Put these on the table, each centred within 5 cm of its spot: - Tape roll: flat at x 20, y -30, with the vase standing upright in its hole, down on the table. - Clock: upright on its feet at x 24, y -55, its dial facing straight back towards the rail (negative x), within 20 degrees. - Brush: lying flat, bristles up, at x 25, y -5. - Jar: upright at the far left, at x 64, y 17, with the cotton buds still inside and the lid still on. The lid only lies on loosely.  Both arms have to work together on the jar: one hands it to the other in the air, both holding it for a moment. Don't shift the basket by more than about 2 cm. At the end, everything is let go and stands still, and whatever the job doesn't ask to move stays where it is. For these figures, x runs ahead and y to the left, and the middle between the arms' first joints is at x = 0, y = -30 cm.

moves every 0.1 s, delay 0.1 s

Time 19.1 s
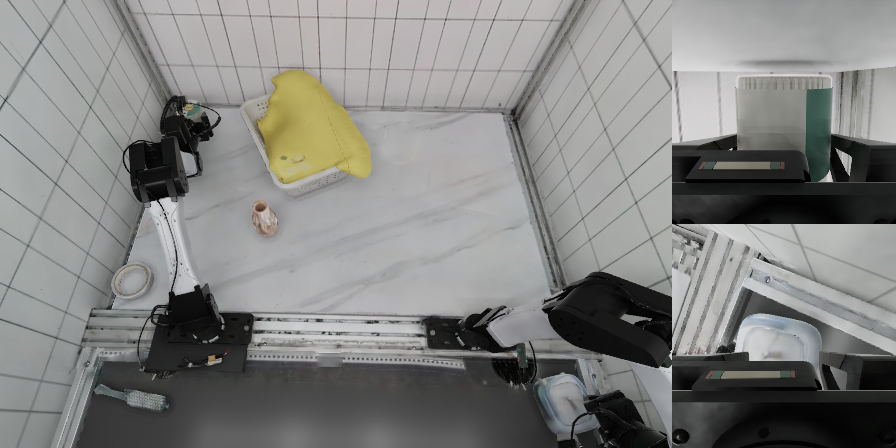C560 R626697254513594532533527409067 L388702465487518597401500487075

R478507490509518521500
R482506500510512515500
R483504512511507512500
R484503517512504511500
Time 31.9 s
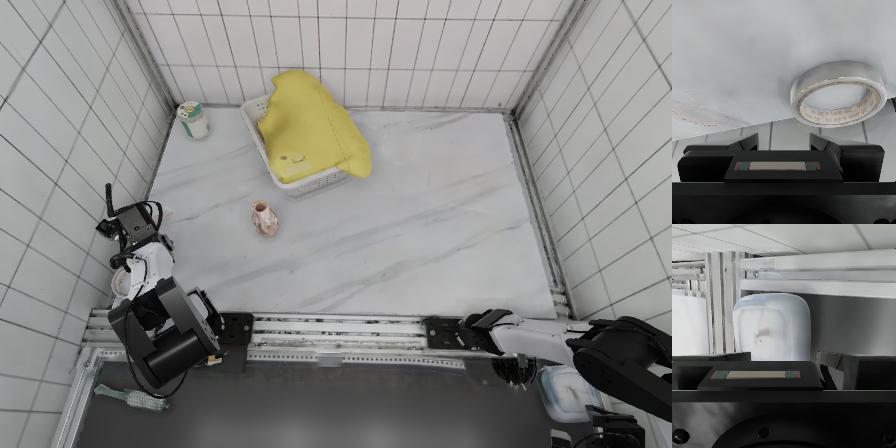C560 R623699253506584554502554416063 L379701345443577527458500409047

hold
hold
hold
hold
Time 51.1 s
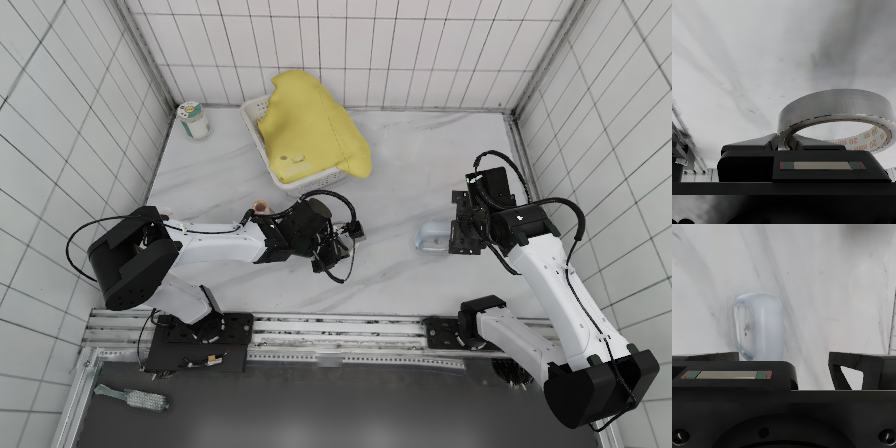C560 R566675353494584553507447584085 L505699343566574515482497598012

L492536483494504505490
L495521486496504502490
L500509490498503499490
L501506491498503498490
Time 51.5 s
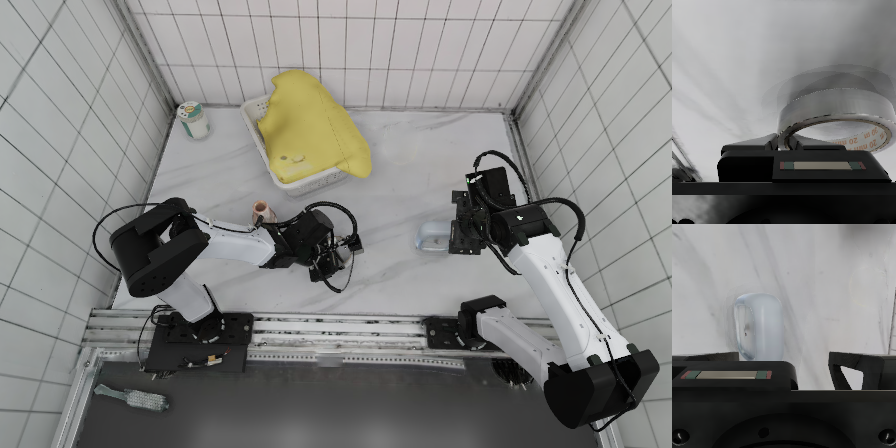C560 R566675353494584553507447584085 L502709341561579511484499599012

L500507490498503499490
L499507490497503499490
L499507491497503500490
L500505494
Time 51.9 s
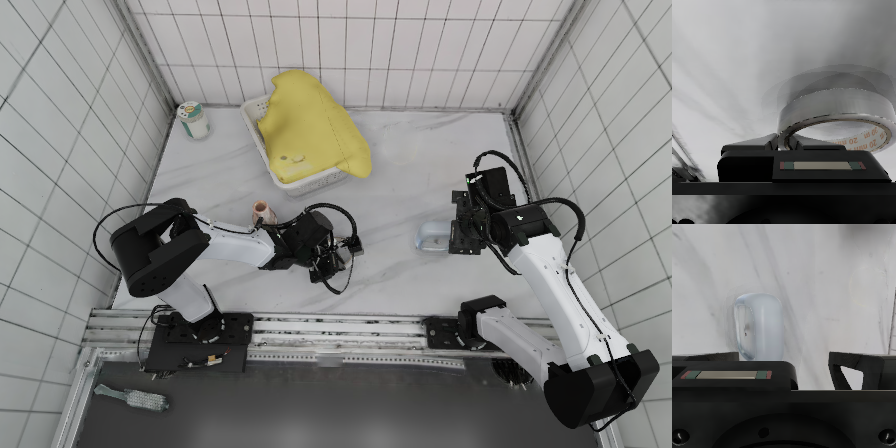C560 R566675353494584553507447584085 L502709340562578509485500599012

L500503496
L500501498
hold
hold
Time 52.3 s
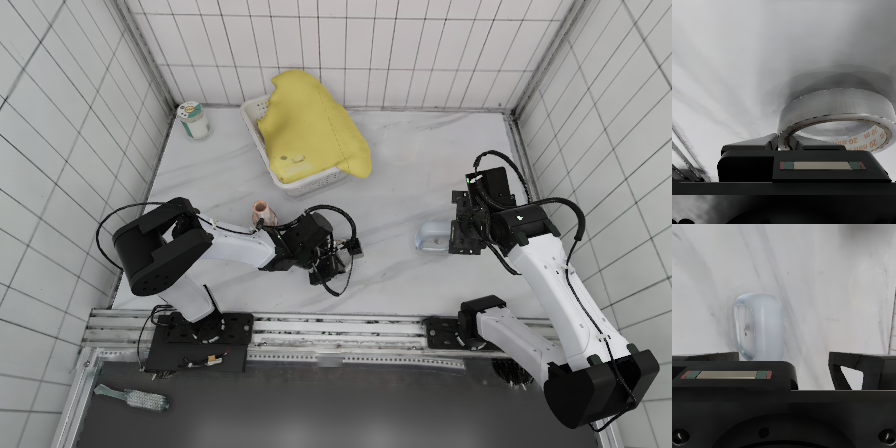C560 R566675353494584553507447584085 L502710339562578507487501599012

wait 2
L502501502501499498490
L505502504502499497490
L501507502501499499490
L498510499500499501490
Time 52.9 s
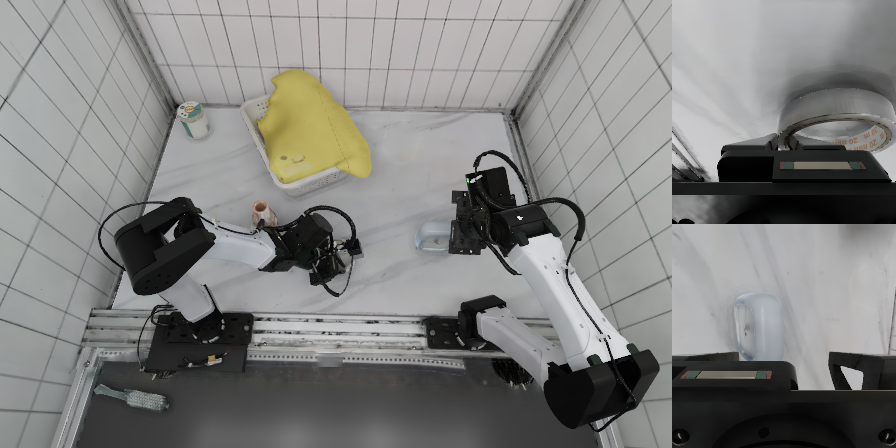C560 R566675353494584553507447584085 L503711339563578507487501599012

L497507499500499501536
L499505500500499501536
L499504500500499501526
L499503501
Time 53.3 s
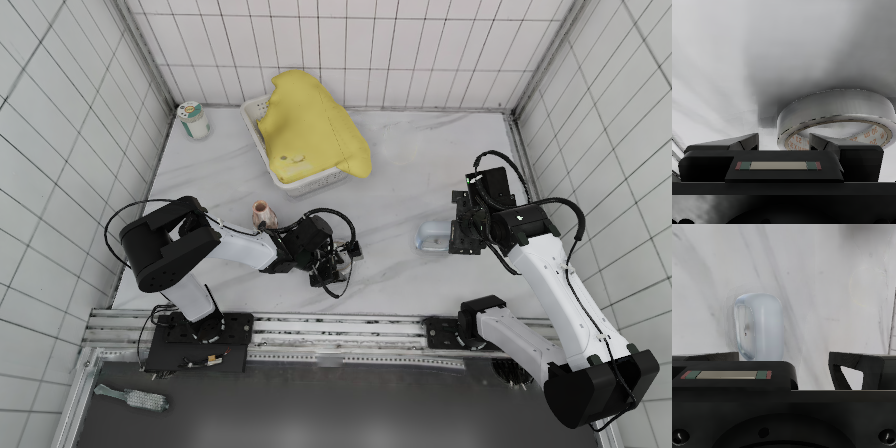C560 R566675353494584553507447584085 L503713338563578507487501599046

L479501489494500508500
L460500477488501516500
L448483479488499517500
L446467486489498514500
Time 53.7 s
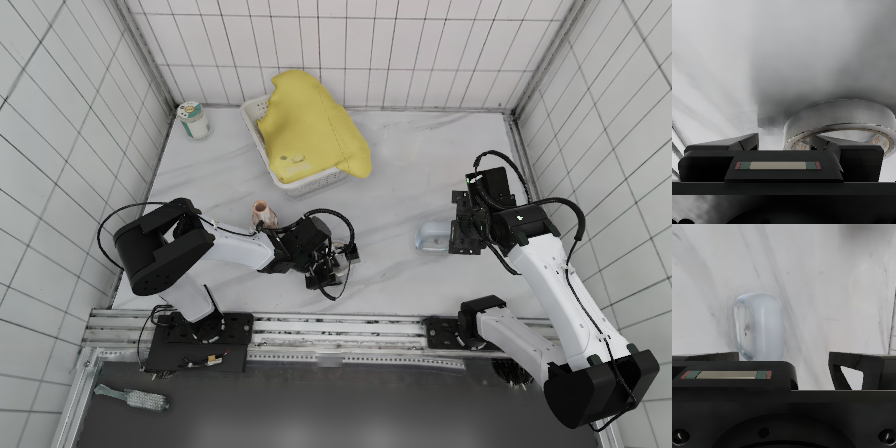C560 R566675353494584553507447584085 L498712336558582504488504599047

L444455506493492510516
L445447520497489507516
L442445528499486506521
L440446527499485506513
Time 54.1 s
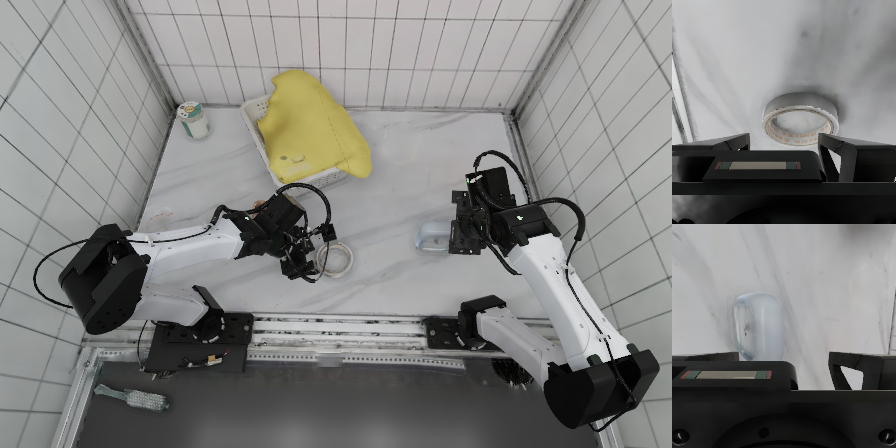C560 R566675353494584553507447584085 L483697342553584509477505597065

L436454527497483506510
L432460528496481506500
L435474527495481506500
L441482525495483505500
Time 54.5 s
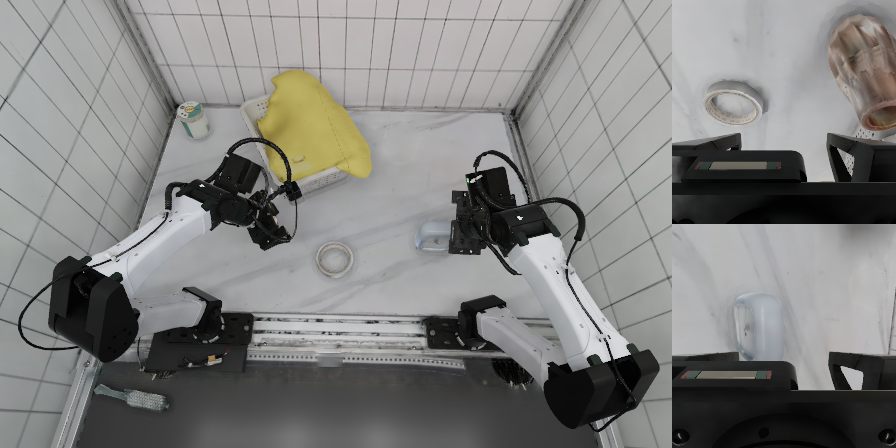C560 R566675353494584553507447584085 L464682357546586523453501588078

L458491520496488503500
L471494518497491501500
L486494509499496500500
L494493504
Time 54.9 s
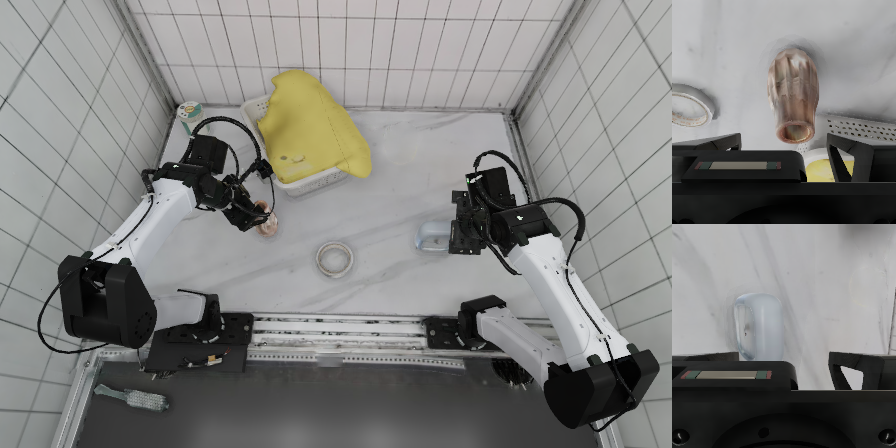C560 R566675353494584553507447584085 L450680366538588528440501580078

L499492500
L499492500
L499492500
L499492500
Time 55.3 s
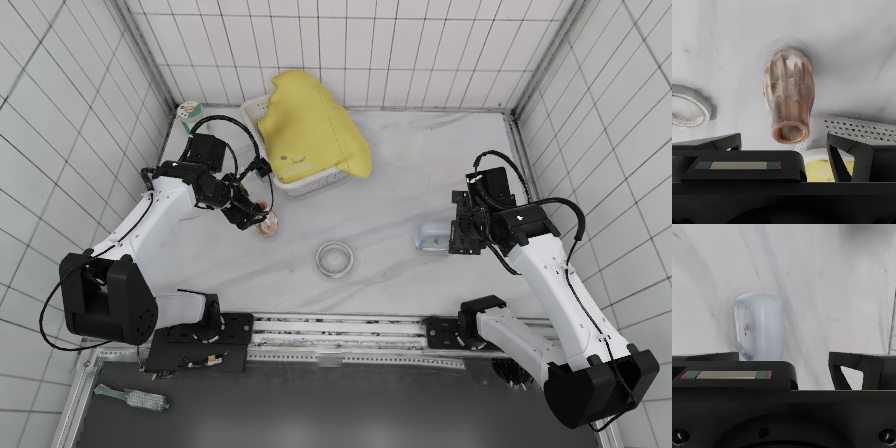C560 R566675353494584553507447584085 L450680367538588528440501580078

L499494499
L500497498
L500500497
hold
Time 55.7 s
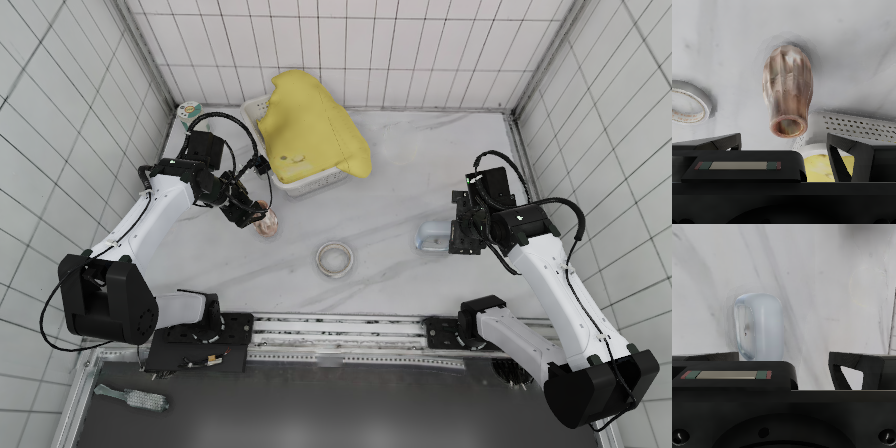C560 R566675353494584553507447584085 L450678367539588528440501580078

hold
hold
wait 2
L503504514506499499500
L506509527512498498500
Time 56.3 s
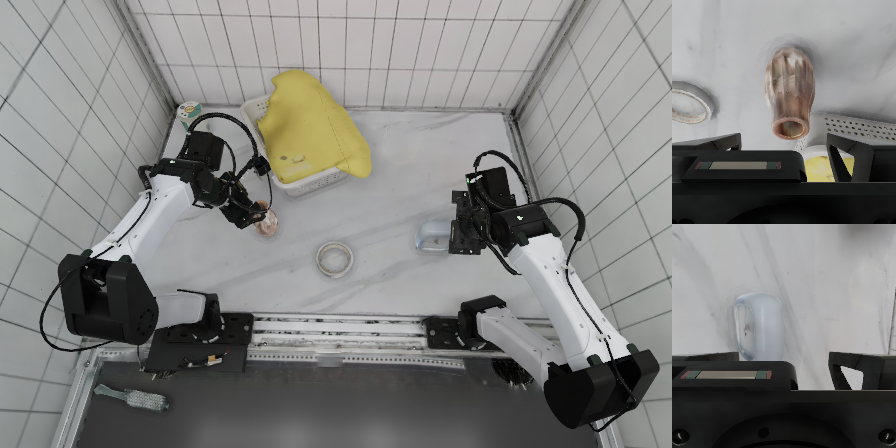C560 R566675353494584553507447584085 L450679367539588528440501580078

L508522525510499498500
L509537516504499499500
L507541500496499500500
L505538489492500501500
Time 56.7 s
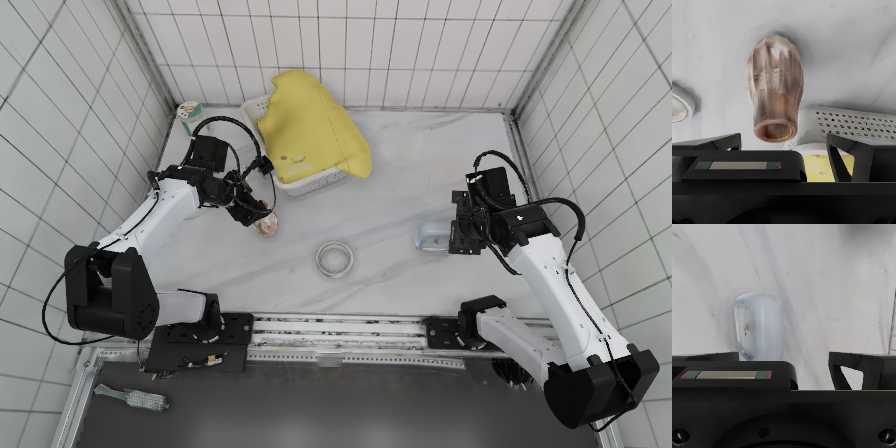C560 R566675353494584553507447584085 L452684371540585534439497580078

L502526491494499502460
L501519494496499501460
L501513496498499501460
L500513496498499501460
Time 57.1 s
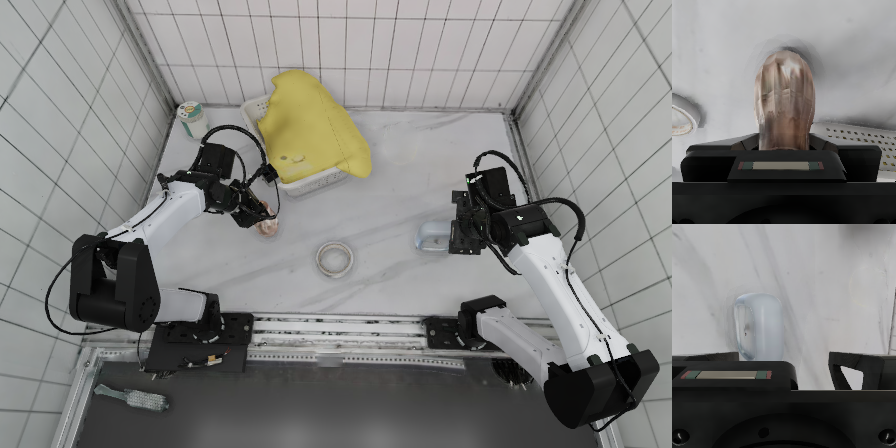C560 R566675353494584553507447584085 L453689370540586530440501580044

L498506484492499503460
L496500472486499504460
L496484475487499503490
L496467483491499503490
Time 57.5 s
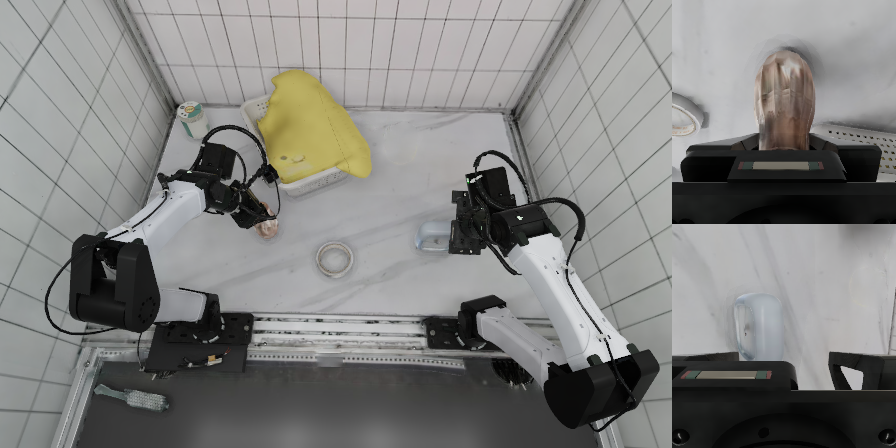C560 R566675353494584553507447584085 L453689368540588526440504580044

L499461501501499501490
L501460515509499499490
L501474512508499500490
L500485506505499500490
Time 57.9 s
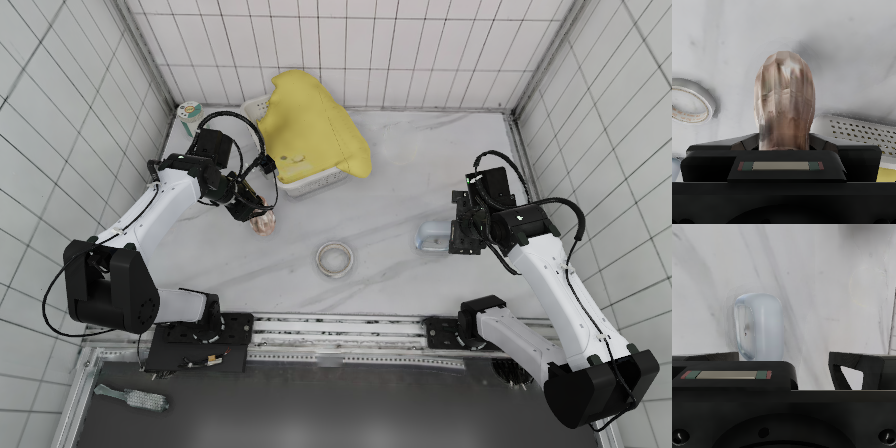C560 R566675353494584553507447584085 L453680368539589525440504580044

L500490503503499500490
L500490502503499500490
L500490503503499500490
L500490503504499500490
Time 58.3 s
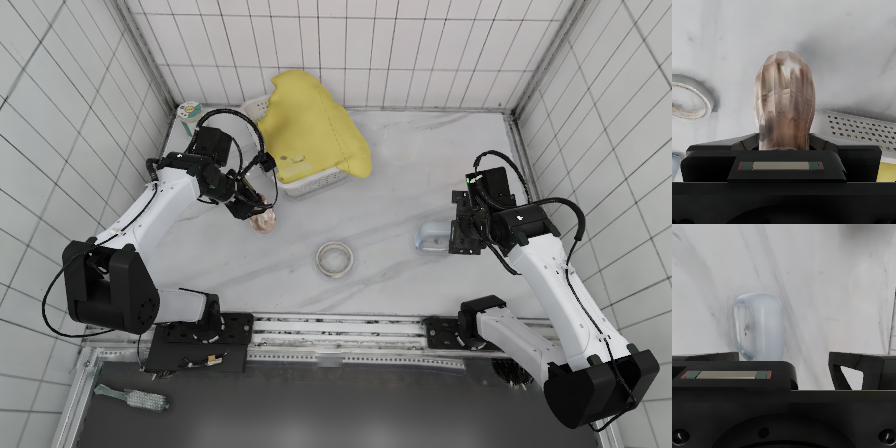C560 R566675353494584553507447584085 L453679368539588525439504579044

L500491504504500500490
L500493503503500500490
L500496503
hold
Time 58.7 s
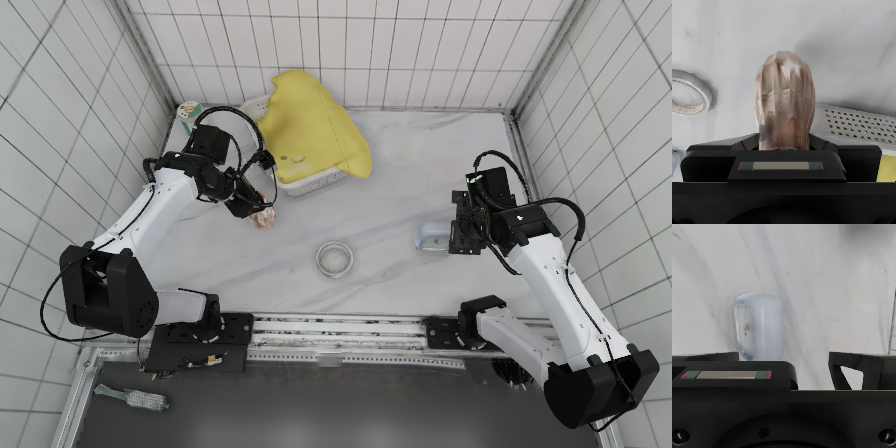C560 R566675353494584553507447584085 L453677369539588528439502579044

hold
hold
L507501490499505500490
L514501481499510500490
L531500473500519500490
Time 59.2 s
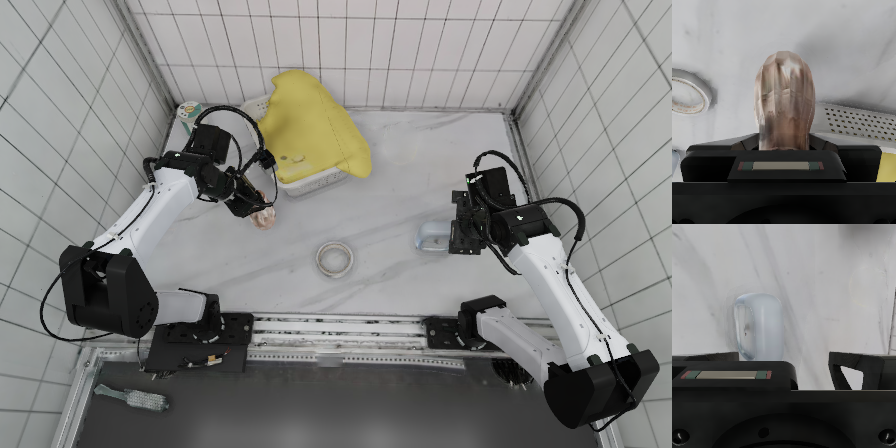C560 R566675353494584553507447584085 L454676368540587528440502580044

L543500469501526500490
L559504470500532500490
L567505473499535499490
L571506475498535499490
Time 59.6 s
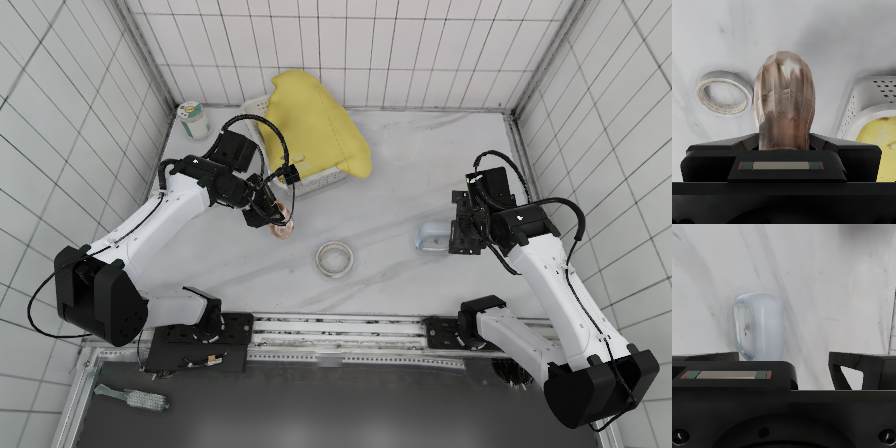C560 R566675353494584553507447584085 L468675359545587518464499593044

L572505476499535499490
L562504476499530498490
L553504478499526498490
L536504484499517498490
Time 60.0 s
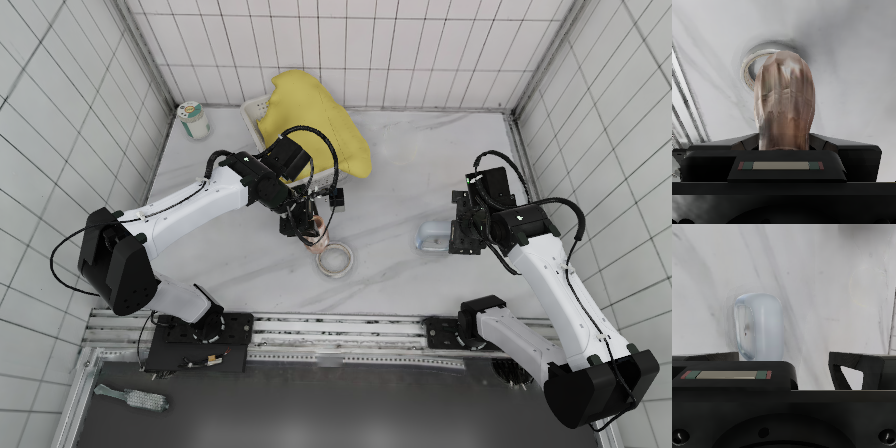C560 R566675353494584553507447584085 L489676350547588500499500600044

L526504489498512499490
L514504494498507499490
L508503497498504499490
L504504497498503499490
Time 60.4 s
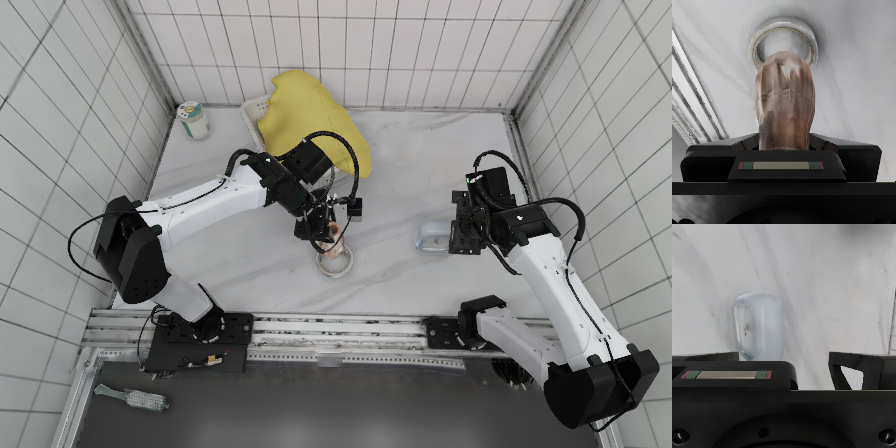C560 R566675353494584553507447584085 L496676347547588495510500599044

L503504497498503499490
L503504497498503499490
L503504497498503499490
L503504498498502499490
L502504498
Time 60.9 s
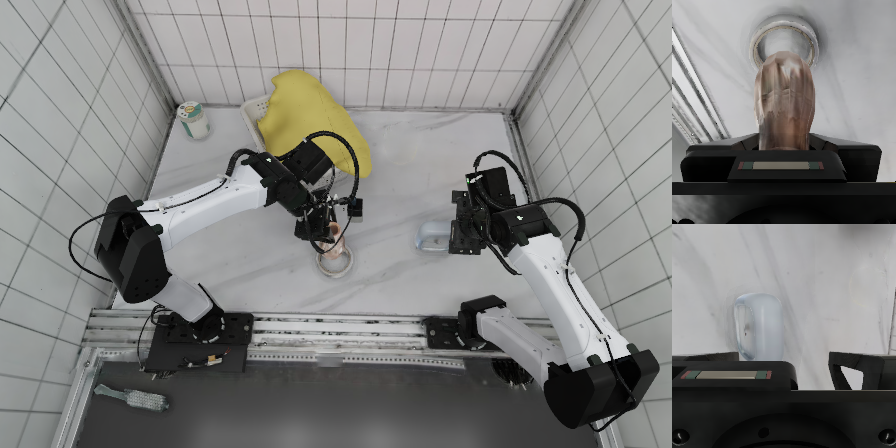C560 R566675353494584553507447584085 L497677347548588494512500599044

L501502499
hold
L500502499
L499502499
